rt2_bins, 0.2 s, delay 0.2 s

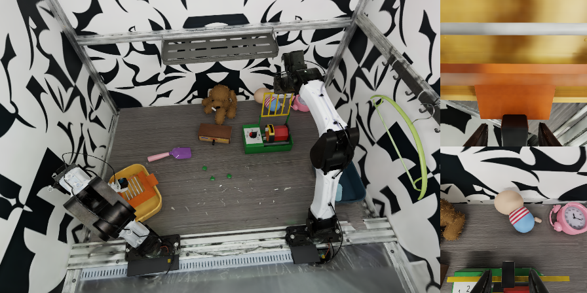R 542 -248 279, 69 0 -73, 0 -100 1, 32. L 159 487 81, 0 0 -100, -86 -52 0, 44. Camera -181 50 940, 56 -3 -83, -8 -100 -2

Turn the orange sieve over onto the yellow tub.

0 126 128 130 128 128 128 161 128 128 128 128 128 128 128
